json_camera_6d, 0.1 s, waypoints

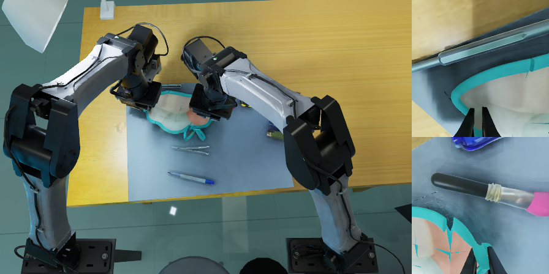R 8 -59 882, -11 32 94, 95 30 1, 13. L -158 -81 895, 8 38 92, 96 23 -18, 9. Camera 839, 1 -33 -94
{"right": {"position": [0.008, -0.059, 0.882], "rotation": [0.276, -0.901, 0.335, 0.955, 0.298, 0.013], "gripper": 0.013}, "left": {"position": [-0.158, -0.081, 0.895], "rotation": [0.276, -0.898, 0.343, 0.957, 0.226, -0.180], "gripper": 0.009}}

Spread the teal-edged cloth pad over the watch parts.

{"right": {"position": [0.008, -0.059, 0.882], "rotation": [0.281, -0.899, 0.336, 0.953, 0.303, 0.011], "gripper": 0.011}, "left": {"position": [-0.159, -0.084, 0.894], "rotation": [0.275, -0.900, 0.339, 0.959, 0.230, -0.168], "gripper": 0.006}}
